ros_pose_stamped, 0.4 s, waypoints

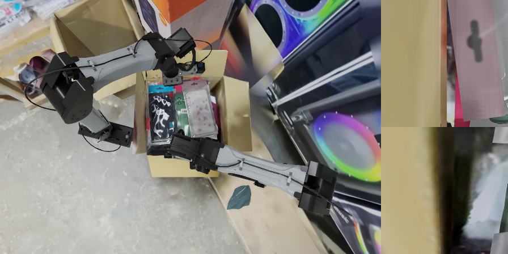R 9 -53 520, -3 4 -100, 96 29 -1, 4. L 260 91 520, 5 -18 -98, -94 -34 1, 4. Camera 5 3 1279, 12 -1 -99, 26 -96 4
right_pose: {position: {x: 0.0085, y: -0.0530, z: 0.5200}, orientation: {x: -0.596, y: -0.802, z: -0.010, w: 0.023}}
right_gripper: {position: 0.0036}
left_pose: {position: {x: 0.2602, y: 0.0912, z: 0.5201}, orientation: {x: 0.815, y: -0.571, z: 0.075, w: 0.060}}
left_gripper: {position: 0.0036}

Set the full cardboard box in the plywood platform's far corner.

right_pose: {position: {x: 0.0818, y: -0.0631, z: 0.5457}, orientation: {x: -0.548, y: -0.833, z: -0.076, w: 0.025}}
right_gripper: {position: 0.0000}
left_pose: {position: {x: 0.3251, y: 0.0784, z: 0.5534}, orientation: {x: 0.838, y: -0.525, z: 0.135, w: 0.064}}
left_gripper: {position: 0.0000}
